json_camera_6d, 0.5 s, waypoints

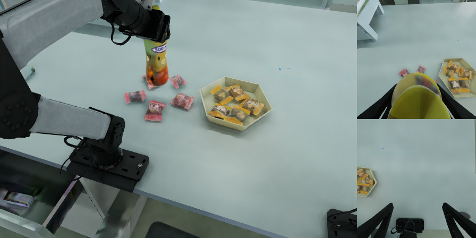R 535 -132 449, 15 29 95, 95 21 -21, 94. L -61 -229 655, 32 -3 95, 91 30 -29, 68. Camera 551, -1 -68 -73
{"right": {"position": [0.535, -0.132, 0.449], "rotation": [0.265, -0.932, 0.246, 0.953, 0.215, -0.212], "gripper": 0.094}, "left": {"position": [-0.061, -0.229, 0.655], "rotation": [0.273, -0.954, -0.122, 0.909, 0.297, -0.294], "gripper": 0.068}}

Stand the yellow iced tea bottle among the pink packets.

{"right": {"position": [0.535, -0.132, 0.449], "rotation": [0.264, -0.933, 0.246, 0.954, 0.214, -0.212], "gripper": 0.095}, "left": {"position": [-0.061, -0.235, 0.651], "rotation": [0.265, -0.952, -0.154, 0.909, 0.300, -0.288], "gripper": 0.058}}
